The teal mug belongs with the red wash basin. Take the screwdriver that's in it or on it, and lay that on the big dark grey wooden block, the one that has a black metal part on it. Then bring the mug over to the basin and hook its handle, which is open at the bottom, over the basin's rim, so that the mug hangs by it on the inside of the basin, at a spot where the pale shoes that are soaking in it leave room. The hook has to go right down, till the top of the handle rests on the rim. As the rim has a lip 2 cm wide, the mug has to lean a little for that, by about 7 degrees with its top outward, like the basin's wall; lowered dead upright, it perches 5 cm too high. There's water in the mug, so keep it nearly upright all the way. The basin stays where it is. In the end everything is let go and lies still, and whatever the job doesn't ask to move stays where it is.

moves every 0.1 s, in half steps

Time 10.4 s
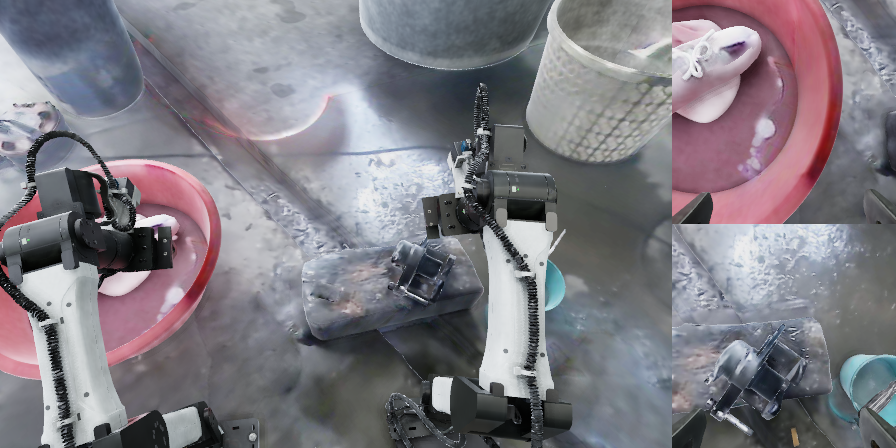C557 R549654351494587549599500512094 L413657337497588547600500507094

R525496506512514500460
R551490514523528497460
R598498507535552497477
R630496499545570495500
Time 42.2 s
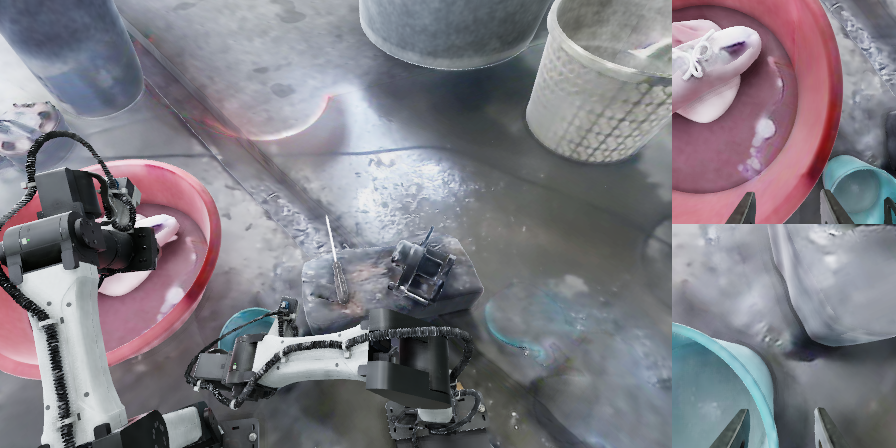C557 R470709313507583555598505481040 L412657337497588547600500507040

R565386526487460490500 L509506495504488503500
R574384544481454491500 L520514491508480503500
R586400558479452489500 L545532472510468503500
R591418556476450484500 L561534459516460504500
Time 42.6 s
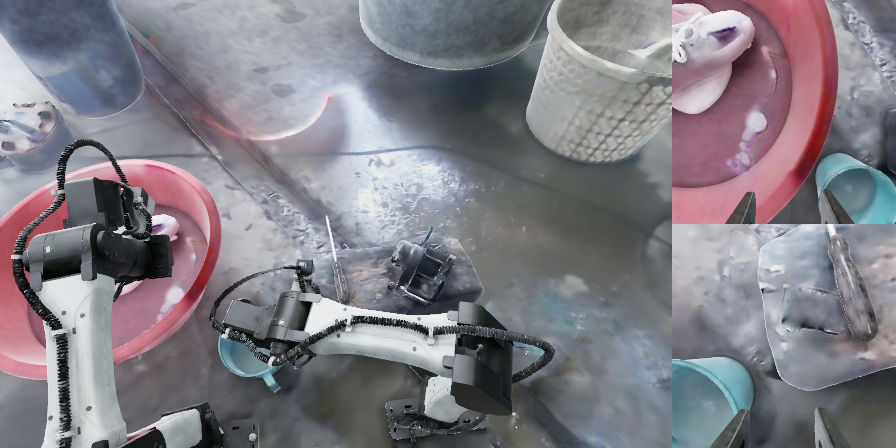C557 R481690322498586551600504496040 L419663334495589545599500512040

R587428554476448486500 L577540445521456509500
R581428553473446490500 L584546442523454510500
R572416556476446496500 L590556441523456508500
R566406557478446501500 L591560445523456506500
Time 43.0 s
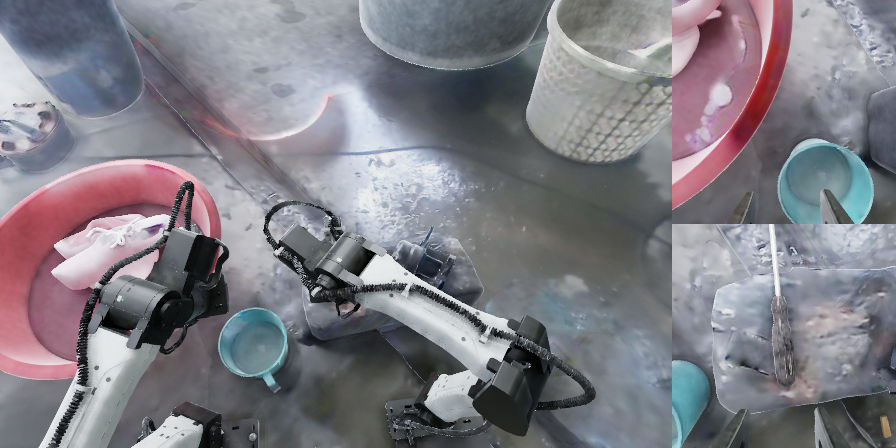C557 R498680335497591541599498511040 L440673323489587549599504515040

R555412551483454504500 L599564444522458499500
R546420545487464506500 L604566441519458495500
R527442536491476505500 L592568443513460496500
R515460535493488505500 L581566448506466499500
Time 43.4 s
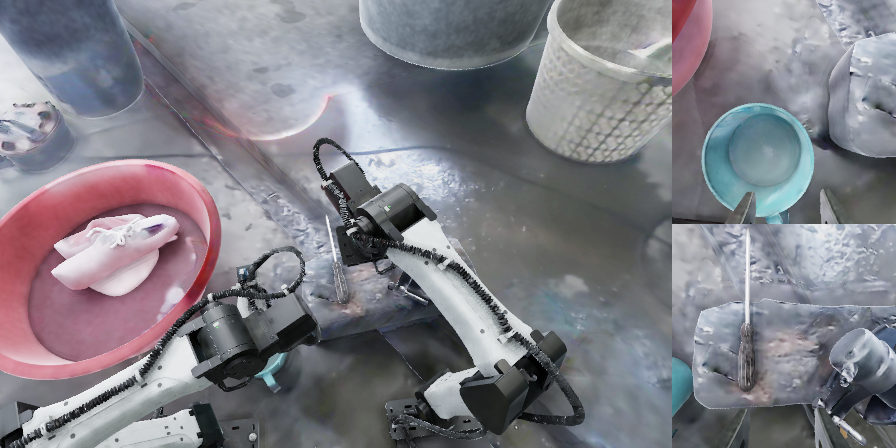C557 R509668344493592538598499521040 L461682314490585552598500519040

R496476524497496508500 L550552461503480509500
R487482516500502510500 L529534472502496514500
R482486509502502512500 L504514488504500513500
R481486507502500512500 L490504497506498511500
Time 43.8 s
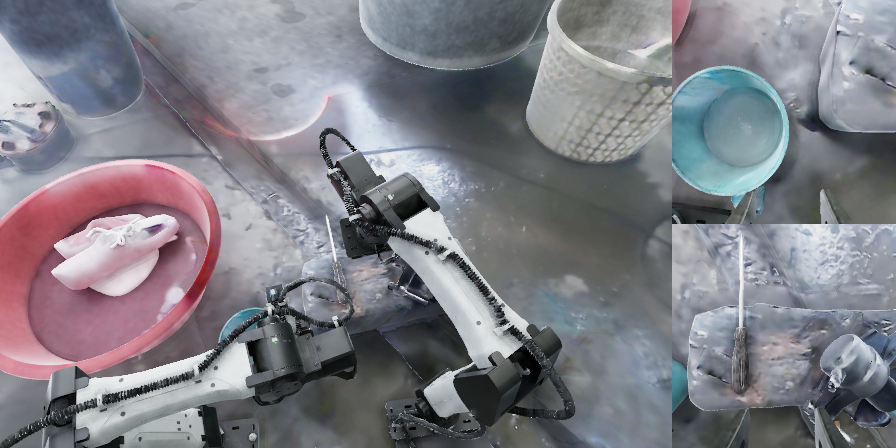C557 R511667347494593536598498521040 L471690307486586549598504521040

R481486507502500512500 L483498504507496509500
R481486507502500512500 L481498503507498509500
R481486507500500512500 L481498505506498511500
R481486507502500512500 L481498505506498511500
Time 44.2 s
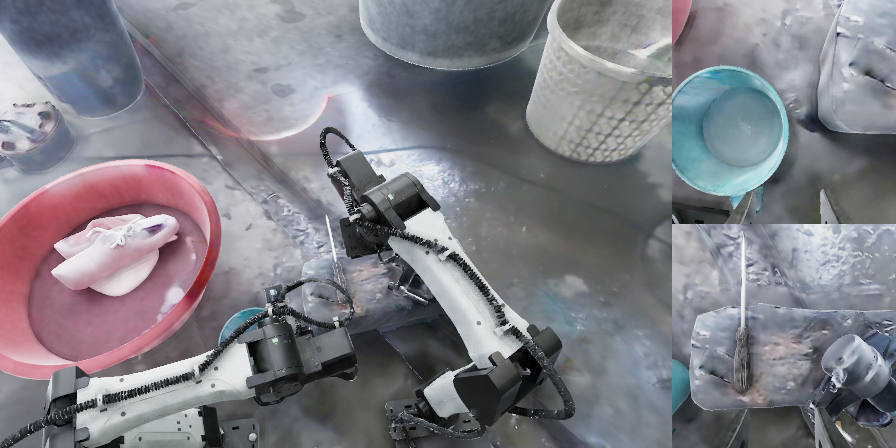C557 R510666347493593537598499521040 L471690307486585550597503522040

R483488507500500510500 L481500503504498511500
R489494504501500506500 L484502502502500510500
R491496505 L484502498501500508500
R495500503 L488502498499500506500
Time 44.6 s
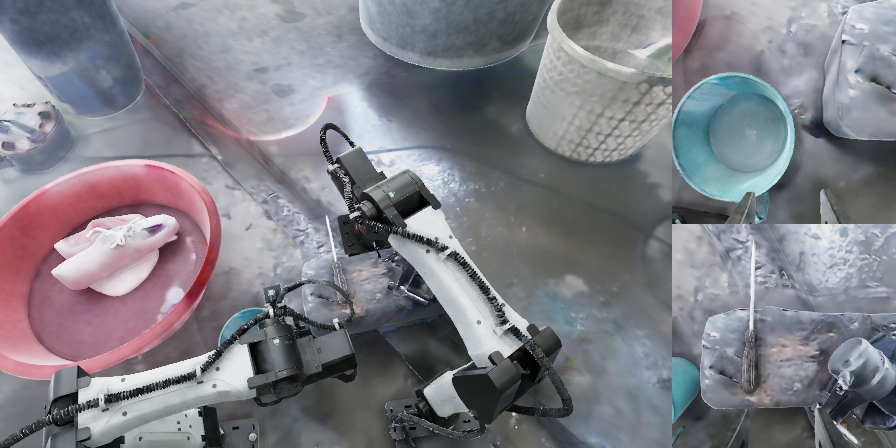C557 R509665347490593536598502522040 L470690308483584552597505523040

R497498504 L494500497
R497498504
R497498504
R497498504
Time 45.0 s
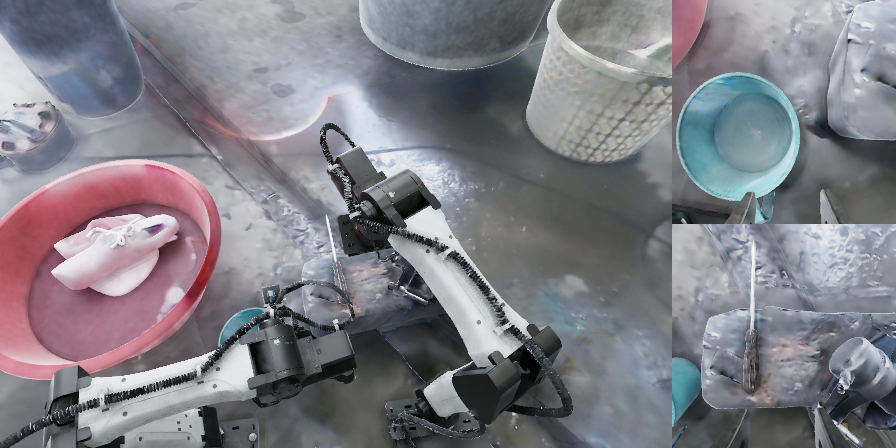C557 R509665347490593536598502521040 L469690308481584552597507523040

R499498504
R499498504
R497498504
R497498504
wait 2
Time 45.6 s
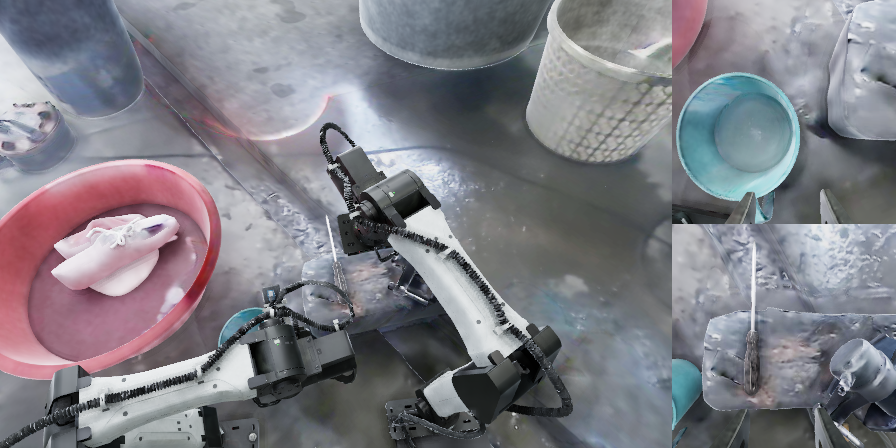C557 R508665347490592537598503521040 L469690308481584552597508523040

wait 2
L514514516503502494500
L524528530503504490500
L529552549506504489500
L527568565506504489500
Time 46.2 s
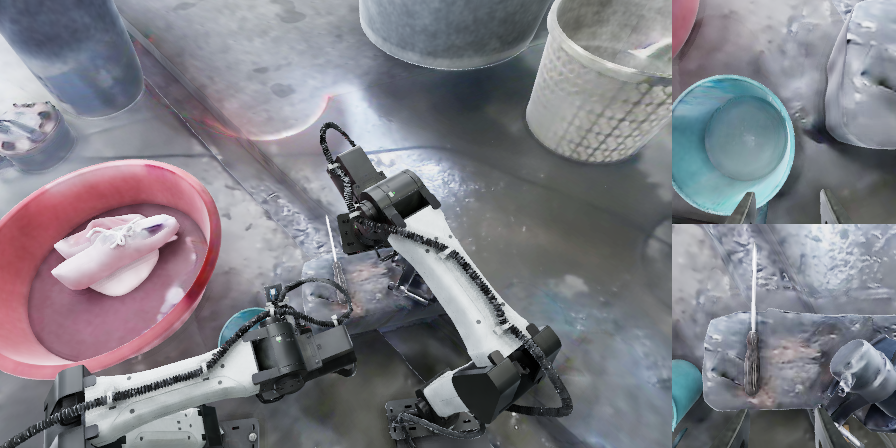C557 R508665348489592537598503521040 L469695311482584552597506523040

L520574568506506489500
L516574569506506489500
L510564556505506491500
L505556545503506494500
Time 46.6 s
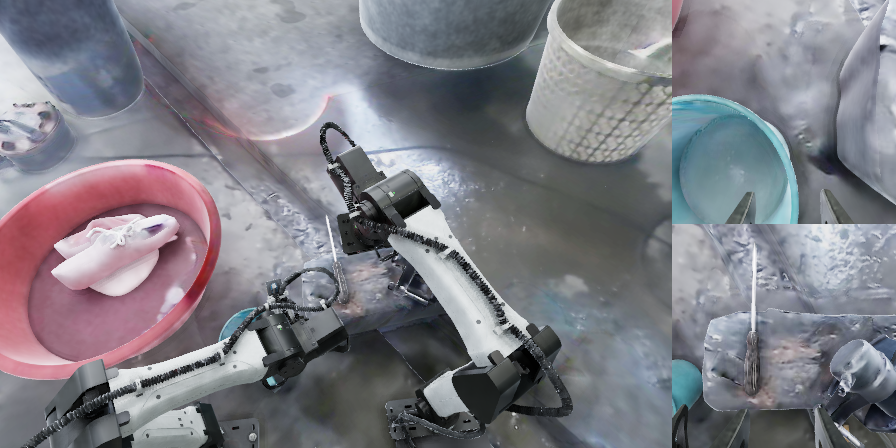C557 R508665348489592537598503521040 L467707319480583552597507525040

L500542528501504496500
L493534517498500498500
L498520510
L505514509
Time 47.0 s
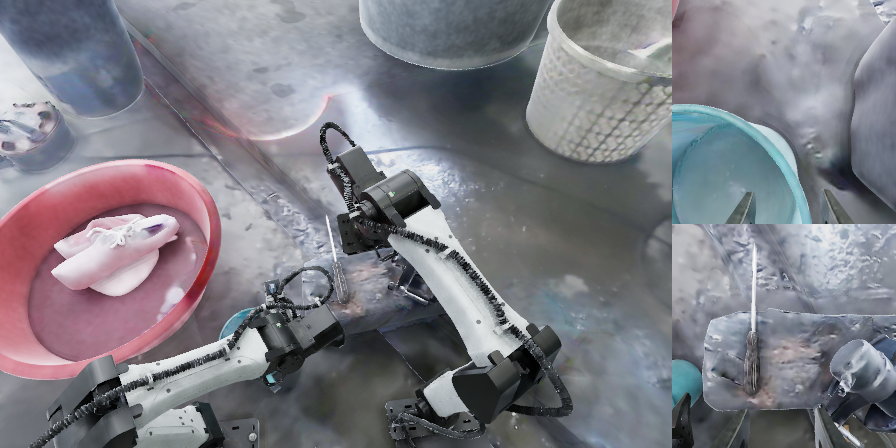C557 R508665348489592537598503521040 L464711320478583551596509526040

L509508507
L509508507
L507508507
L507508507
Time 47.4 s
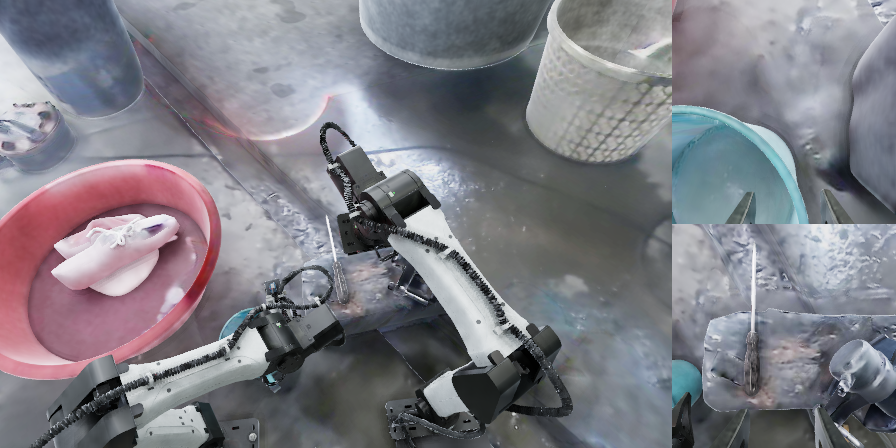C557 R508665348490592537598503521040 L465711321479583551596509526040

L507506505
L506504503
L504502503
hold
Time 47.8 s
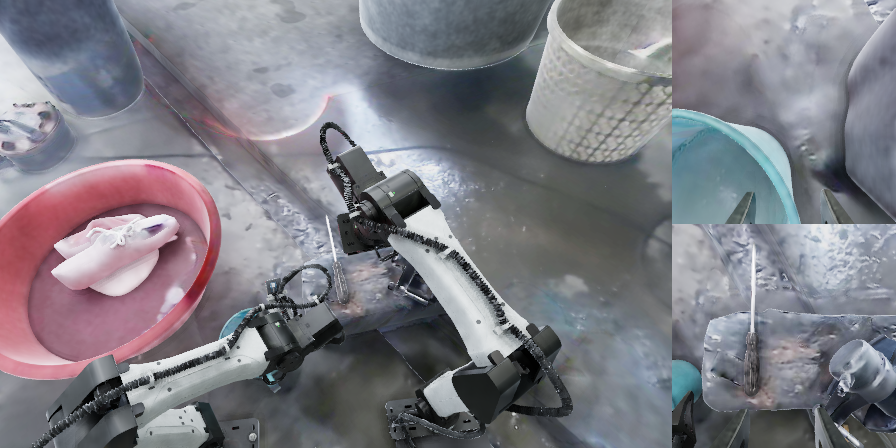C557 R508665348490592537598502521040 L465712321481584551597507525040

hold
hold
hold
L500500498500500500460
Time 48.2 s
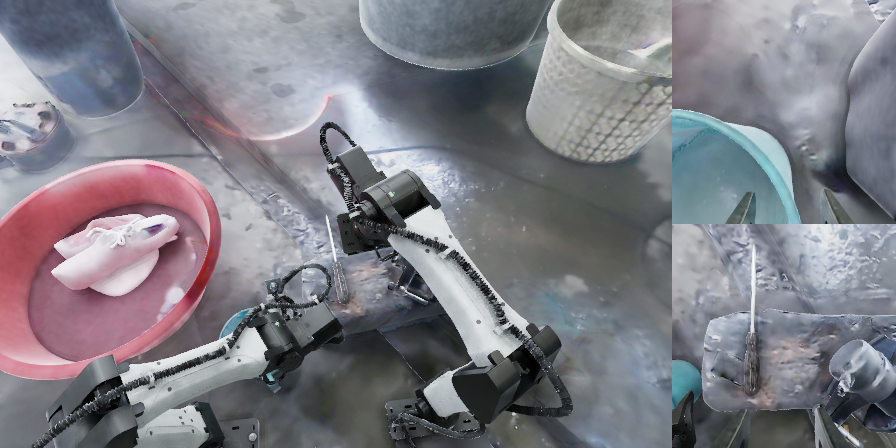C557 R508665348490592537598502521040 L465712321481584551597507525029

L500500498500500500460
L500500500500500500483
L498498500500498502493
L498498500500498502493
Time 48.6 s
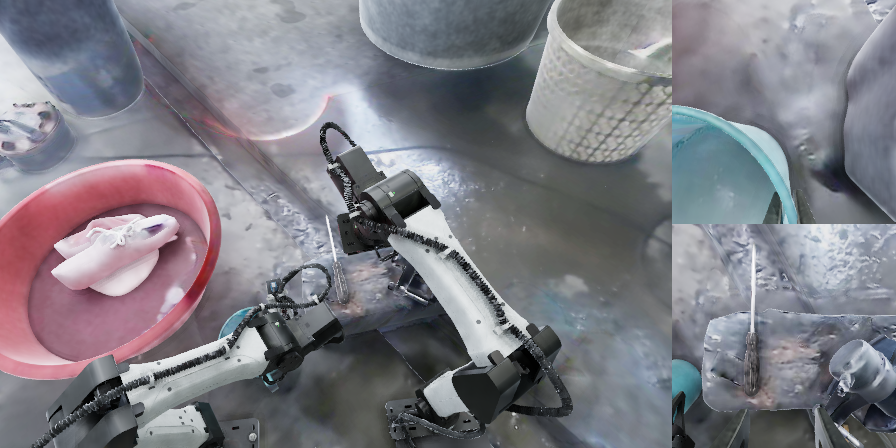C557 R508665348490592537598502521040 L466712321481584551597507525007

L498498500500498500493
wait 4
L489486492497500506493
L480472487494500511493
L474440482492500515493
L469408477491500519493
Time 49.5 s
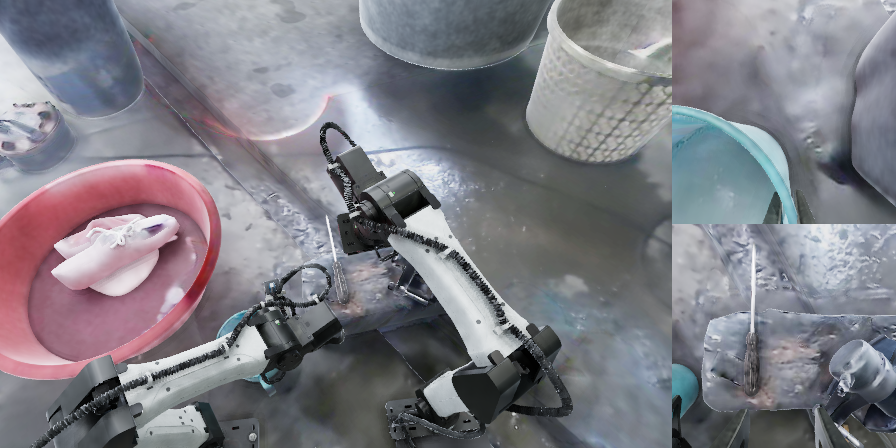C557 R508665348490592537598502521040 L464711319480586547596509526007

L476362484497502518493
L482336487501506518493
L487322494504522515493
L488324500506538515493
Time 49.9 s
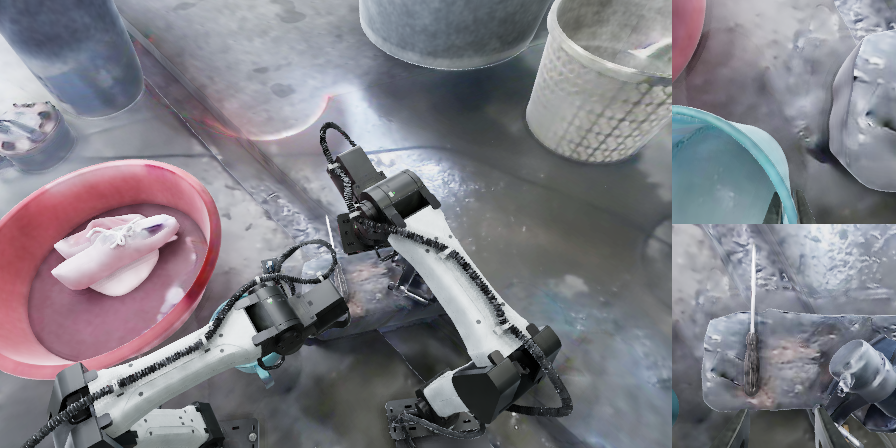C557 R508665348490592537598502521040 L467688320480586547597509524007

L472334510506556515493
L461338516508568511493
L437344527513562506493
L421344530518556501493
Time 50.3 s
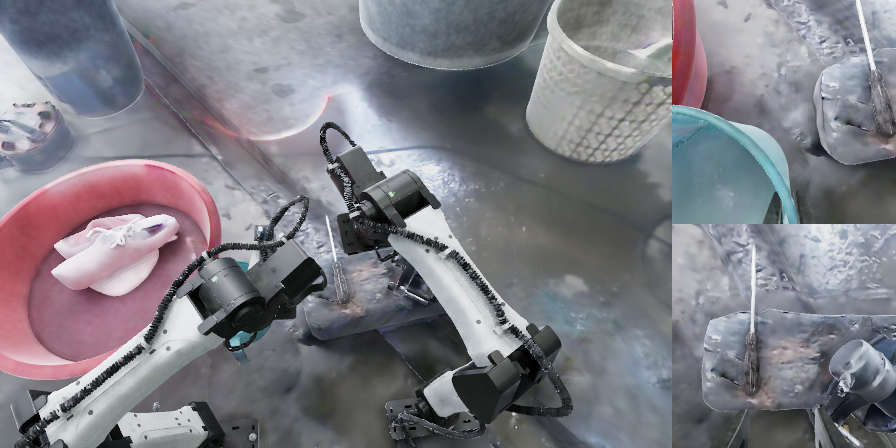C557 R508665348490592537598502521040 L465669323492586550600508503007

L397362541520528499493
L384378547525504498493
L366408555526468500493
L357426561530444503493
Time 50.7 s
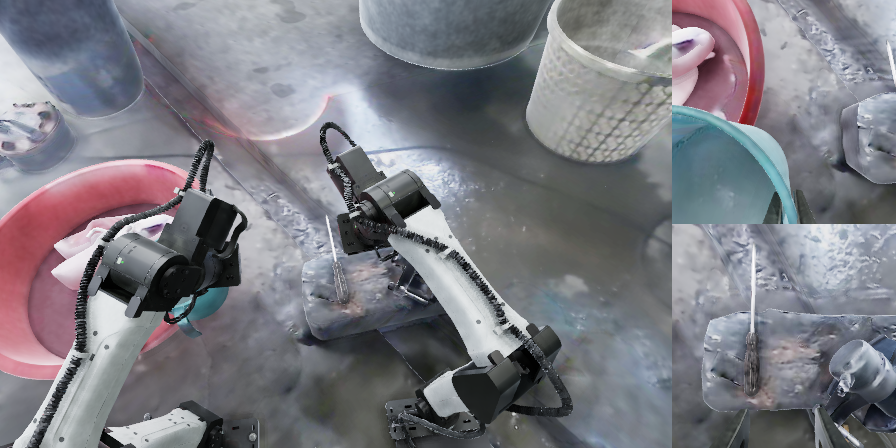C557 R508665348490592537598502521040 L442654332489584553599505513007

L353448561529432506493
L350462566529430510493
L363470562528440512493
L373472562532452517493
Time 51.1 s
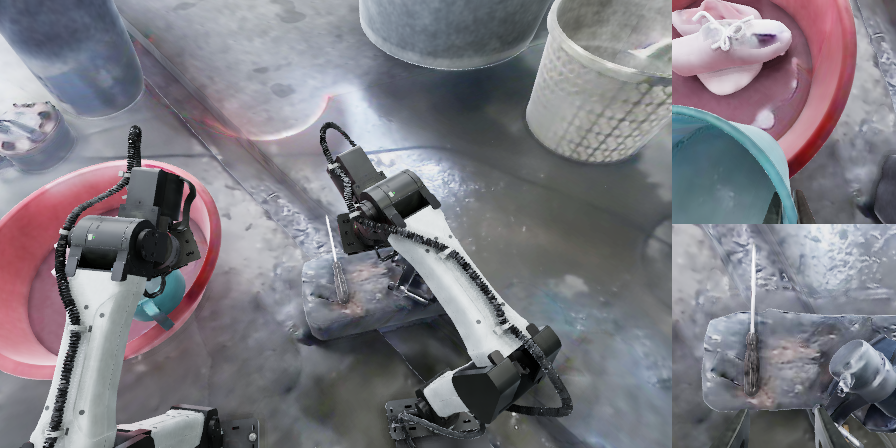C557 R508665348490592537598502521040 L420656337469584544588508547007

L399474555530470517493
L412478549526482518493
L436484547526492518493
L456490548528498516493
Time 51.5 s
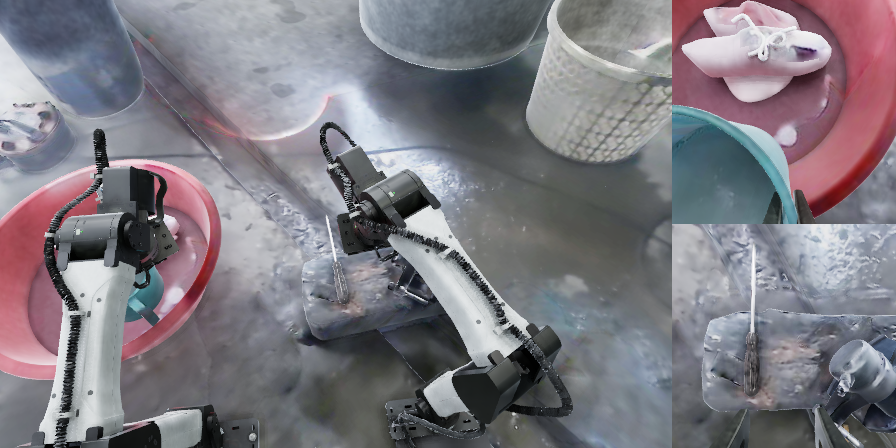C557 R508665348490592537598502521040 L409661339462584540581509558007

L476496541528500514493
L483492534528500514493
L487482522530500515493
L490472513530500515493
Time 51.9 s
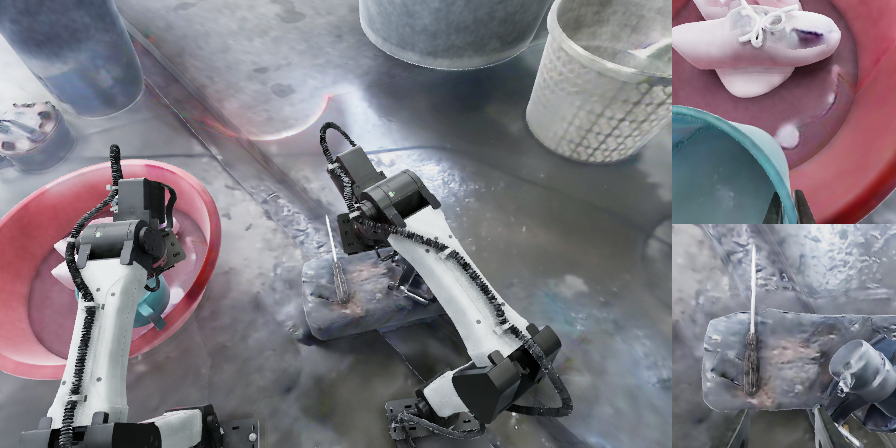C557 R508665348490592537598502521040 L408671340462585536581511558007

L495462509530500515493
L497458508528502514493
L494452515528502514493
L494450515526500512493
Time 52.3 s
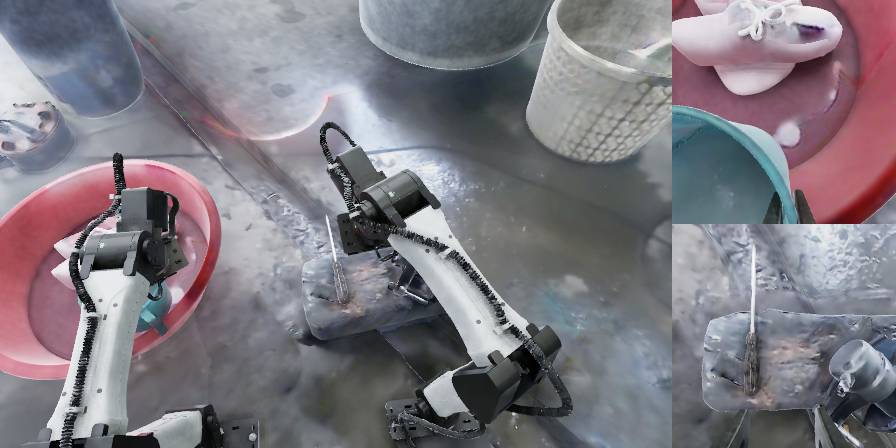C557 R508665348490592537598502521040 L409673338462584538581511558007

L491452517525500512493
L492452515525500512493
L491452517525500512493
L491452517525500512493
L491454517525500512493
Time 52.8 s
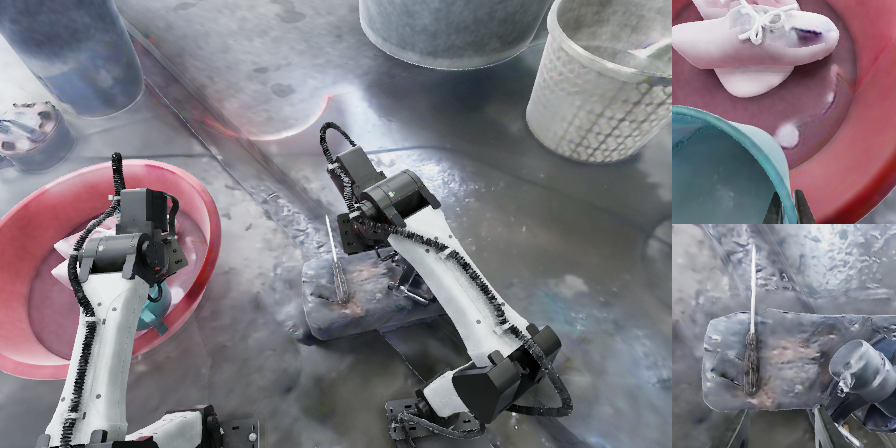C557 R508665348490592537598502521040 L409671339461583541581510558007

L489460517521498511493
L490474515515498508493
L494486513507500505493
L497494510
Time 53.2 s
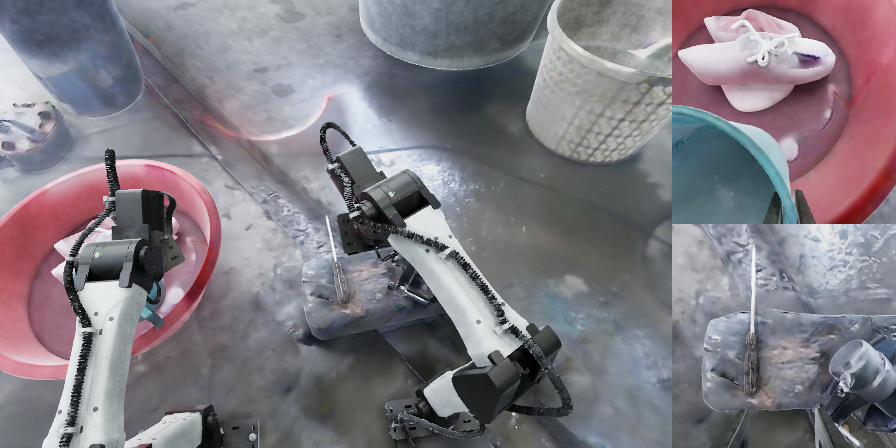C557 R508665348490592537598502521040 L408667340457578546580509559007

L499496506
hold
hold
hold
